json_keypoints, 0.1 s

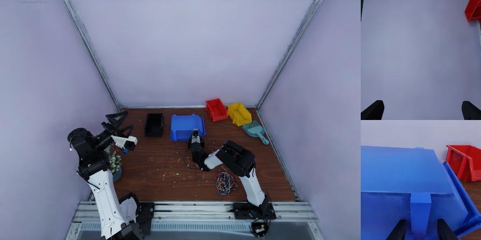R 418 -28 71, 98 -1 -17, 0 -100 5, 39. L 266 287 410, 80 -60 1, 4 3 -100, 89. Camera -124 56 881, 64 2 -77, 1 -100 -1
{"right": {"points": [299.5, -26.5, 91.4, 417.7, 2.1, 69.1, 417.7, -57.2, 72.1]}, "left": {"points": [169.6, 359.1, 408.6, 267.7, 288.9, 355.4, 263.6, 285.3, 464.0]}}

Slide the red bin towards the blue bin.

{"right": {"points": [277.9, -30.2, 111.4, 395.5, 0.9, 89.1, 396.4, -59.2, 90.8]}, "left": {"points": [148.5, 368.0, 389.7, 246.4, 303.1, 330.2, 256.8, 310.8, 438.0]}}
